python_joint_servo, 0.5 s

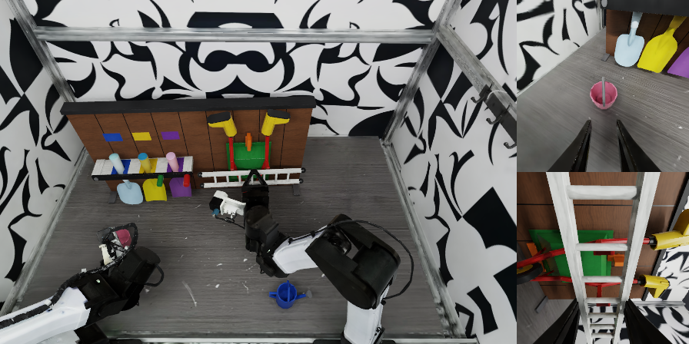R joints 47 105 42 64 44 -92, 390 -59 198, 100 5 1, -1 0 100, 55. L joints -41 52 15 -20 -54 -52, 227 290 85, 76 41 -51, 48 -88 -1, 36. Camera -127 -58 870, 63 -2 -78, 0 -100 2
right.servo_j([0.826, 1.825, 0.729, 1.125, 0.765, -1.600])
right.gripper.move(0.055)
left.servo_j([-0.714, 0.910, 0.262, -0.350, -0.939, -0.907])
left.gripper.move(0.036)

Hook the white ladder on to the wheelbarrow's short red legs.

right.servo_j([0.821, 1.838, 0.739, 1.124, 0.759, -1.607])
right.gripper.move(0.049)
left.gripper.move(0.035)
